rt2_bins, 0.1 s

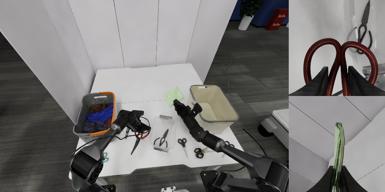R 375 -134 371, 97 21 -9, 5 -59 -81, 7. L 299 83 206, 14 -28 -95, -37 -91 21, 25. Camera -94 70 936, 69 -3 -73, -7 -100 -3

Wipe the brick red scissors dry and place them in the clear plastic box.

0 128 128 128 128 128 128 255 128 125 128 131 124 115 255
